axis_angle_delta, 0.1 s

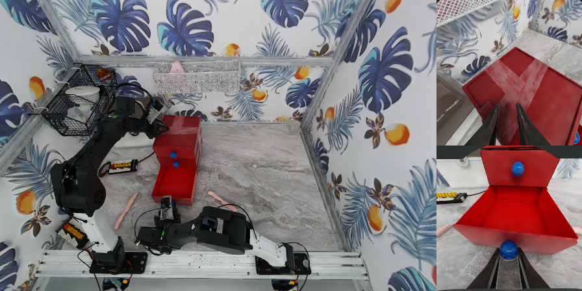R 212 140 41, 93 6 -36, 7 -100 -1, 28. L 487 172 247, 50 -64 -58, -78 -62 1, 30. Camera -120 -64 872, 63 0 -78, 0 -100 0

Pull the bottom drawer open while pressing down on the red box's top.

right position: -0.2 -0.4 -0.1; rotation: -0.37 0.90 0.24 1.3; gripper: 0.0
left position: 0.2 0.3 0.5; rotation: 0.15 -0.63 0.76 0.8; gripper: 3.0
